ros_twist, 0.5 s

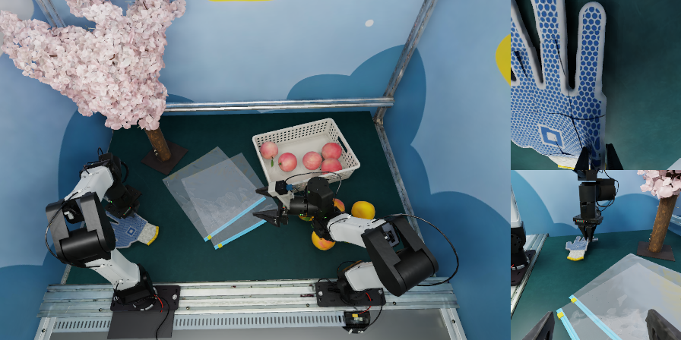R 224 -40 178, 15 98 -11, 99 -15 -1, 70. L 261 383 59, -1 -1 -100, 86 -52 0, 9. Camera -194 -35 966, 56 0 -83, -2 -100 -2

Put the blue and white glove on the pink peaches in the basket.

right_twist: {linear: {x: 0.000, y: 0.000, z: 0.001}, angular: {x: 0.00, y: 0.00, z: 0.00}}
right_gripper: {position: 0.070}
left_twist: {linear: {x: -0.045, y: -0.072, z: 0.197}, angular: {x: -0.12, y: -0.28, z: -0.70}}
left_gripper: {position: 0.000}
